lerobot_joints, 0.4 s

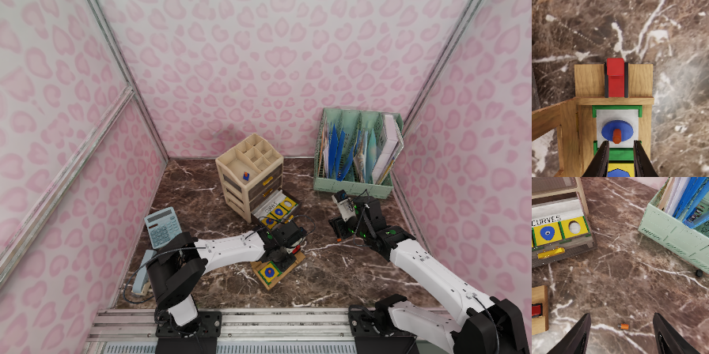R joints 20 63 40 -23 1 -7, 301 -198 152, 67 23 -71, 41 -91 9, 63. L joints -58 97 61 -35 -1 -7, 194 -3 62, 19 -26 -95, -78 -63 2, 24. Camera -117 55 887, 64 1 -77, 0 -100 -1
{"right_j1.pos": 20.4, "right_j2.pos": 62.9, "right_j3.pos": 40.5, "right_j4.pos": -22.6, "right_j5.pos": 0.8, "right_j6.pos": -7.3, "right_grip.pos": 66, "left_j1.pos": -58.1, "left_j2.pos": 97.1, "left_j3.pos": 60.7, "left_j4.pos": -34.6, "left_j5.pos": -1.3, "left_j6.pos": -7.1, "left_grip.pos": 25}

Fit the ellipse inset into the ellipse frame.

{"right_j1.pos": 20.4, "right_j2.pos": 62.9, "right_j3.pos": 40.5, "right_j4.pos": -22.6, "right_j5.pos": 0.8, "right_j6.pos": -7.3, "right_grip.pos": 67, "left_j1.pos": -58.3, "left_j2.pos": 96.6, "left_j3.pos": 60.3, "left_j4.pos": -34.4, "left_j5.pos": -2.4, "left_j6.pos": -7.5, "left_grip.pos": 25}
